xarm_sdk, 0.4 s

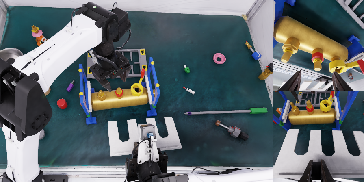R 100 -16 144, 75 17 -64, 12 -98 -13, 15. L 304 55 138, -19 -18 -96, 61 -79 3, 52. Camera -14 21 724, 44 -5 -90, -2 -100 5
right.set_servo_cartesian([99.9, -16.1, 143.9, -168.8, -49.2, -1.6])
right.set_gripper_position(136)
left.set_servo_cartesian([303.7, 55.3, 137.8, 178.3, 15.3, 37.3])
left.set_gripper_position(478)

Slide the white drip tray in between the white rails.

right.set_servo_cartesian([109.2, 21.8, 125.1, -172.5, -56.9, 0.4])
right.set_gripper_position(0)
left.set_servo_cartesian([303.5, 55.3, 137.8, 178.4, 15.3, 37.3])
left.set_gripper_position(486)
